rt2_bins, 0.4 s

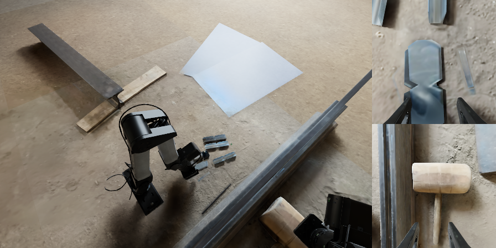R 308 -148 325, 39 1 -92, 6 -100 1, 39. L 242 275 22, 42 -7 -90, -24 -97 -3, 60. Camera 12 16 902, 34 46 -82, 81 -59 0

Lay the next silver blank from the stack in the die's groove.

0 128 128 128 128 128 128 147 128 128 123 128 128 128 93
